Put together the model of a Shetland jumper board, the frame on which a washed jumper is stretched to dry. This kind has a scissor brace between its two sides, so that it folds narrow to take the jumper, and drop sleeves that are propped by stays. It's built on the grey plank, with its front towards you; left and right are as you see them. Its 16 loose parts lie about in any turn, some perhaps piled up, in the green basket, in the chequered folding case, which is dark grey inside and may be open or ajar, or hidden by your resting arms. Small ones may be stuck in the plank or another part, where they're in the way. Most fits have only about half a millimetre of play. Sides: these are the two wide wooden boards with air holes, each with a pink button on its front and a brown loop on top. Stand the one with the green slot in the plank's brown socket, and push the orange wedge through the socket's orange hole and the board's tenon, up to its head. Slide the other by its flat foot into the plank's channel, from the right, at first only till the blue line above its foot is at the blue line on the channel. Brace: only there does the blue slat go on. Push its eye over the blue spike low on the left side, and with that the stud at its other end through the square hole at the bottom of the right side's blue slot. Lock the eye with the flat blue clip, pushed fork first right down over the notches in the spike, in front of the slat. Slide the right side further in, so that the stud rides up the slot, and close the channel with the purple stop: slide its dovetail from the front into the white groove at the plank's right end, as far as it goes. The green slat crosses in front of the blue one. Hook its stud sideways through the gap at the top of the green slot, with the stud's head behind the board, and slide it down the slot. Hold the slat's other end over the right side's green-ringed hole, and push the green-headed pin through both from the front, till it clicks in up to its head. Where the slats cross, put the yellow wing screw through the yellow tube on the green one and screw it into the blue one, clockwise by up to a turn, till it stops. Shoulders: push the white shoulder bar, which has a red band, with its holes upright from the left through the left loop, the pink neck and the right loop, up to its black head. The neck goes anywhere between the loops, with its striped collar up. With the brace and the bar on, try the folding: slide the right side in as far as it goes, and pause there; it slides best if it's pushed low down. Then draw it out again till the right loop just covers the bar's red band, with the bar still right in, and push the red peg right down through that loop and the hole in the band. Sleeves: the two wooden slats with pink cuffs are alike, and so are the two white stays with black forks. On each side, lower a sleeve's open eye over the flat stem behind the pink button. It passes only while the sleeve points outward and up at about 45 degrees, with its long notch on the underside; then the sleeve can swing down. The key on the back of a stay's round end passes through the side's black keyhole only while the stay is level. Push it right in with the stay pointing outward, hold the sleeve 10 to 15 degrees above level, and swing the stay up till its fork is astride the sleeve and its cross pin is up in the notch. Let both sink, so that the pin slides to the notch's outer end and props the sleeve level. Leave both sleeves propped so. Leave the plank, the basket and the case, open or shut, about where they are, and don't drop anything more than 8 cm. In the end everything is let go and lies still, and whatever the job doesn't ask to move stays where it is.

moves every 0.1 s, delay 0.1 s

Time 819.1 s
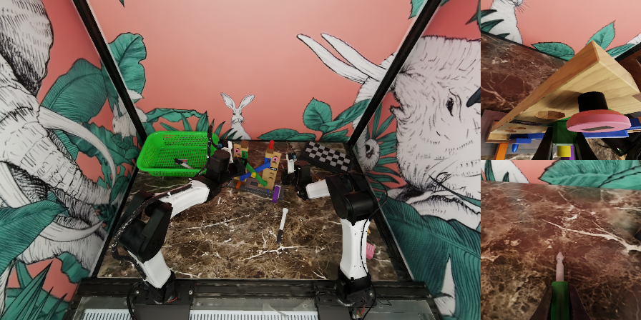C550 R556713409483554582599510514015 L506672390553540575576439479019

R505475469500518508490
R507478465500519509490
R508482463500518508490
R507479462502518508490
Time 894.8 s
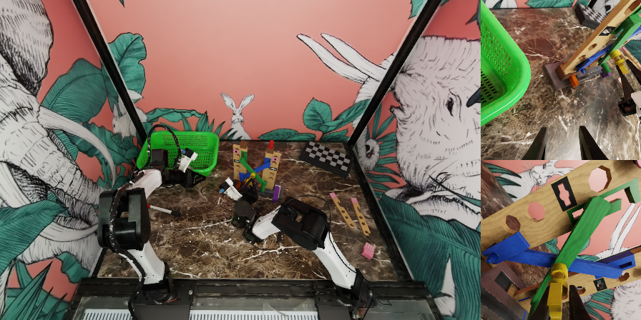C550 R513686379527496596541410484016 L461686379575554538564457436032

R499500501499500499494
R499500501499500499495
R500500501505499521504
R500501502511498543500
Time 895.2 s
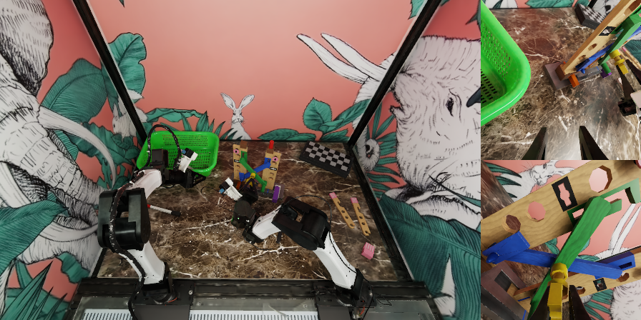C550 R513686379527496596542411484016 L461686379575554538564457436032

R500501502516498561500
R500501503519498570500
R500501503520498574500
R500500503521498577500
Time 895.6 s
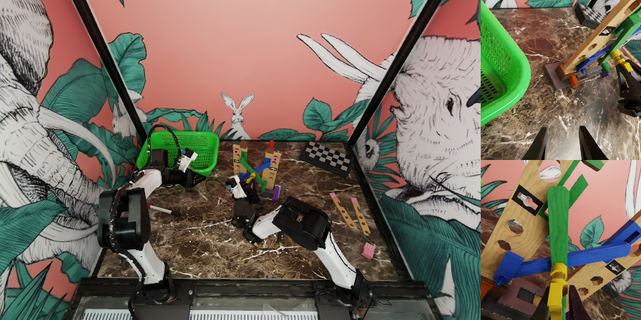C550 R513686379529497596581448474016 L461686379575554538564457436032

R500500503522497578500
R500500504522497578500
R500500504522497579500
R500500504522497580500
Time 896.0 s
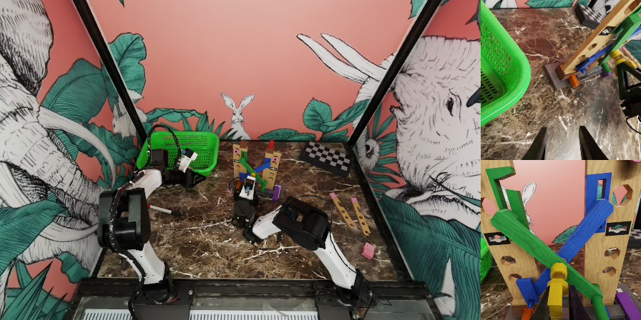C550 R513687379529498596594521472016 L461686379575554538564457436032

R500500504523497580500
R499499504523497580500
R499499504523497580500
R499499505523497580500
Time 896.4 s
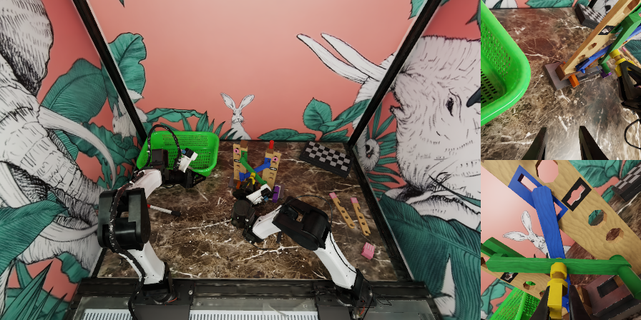C550 R513687379529500596544589487016 L461686379575554538564457436032

R500499505523497580500
R499499505523497580500
R499499504517497558500
R498499504511498536500
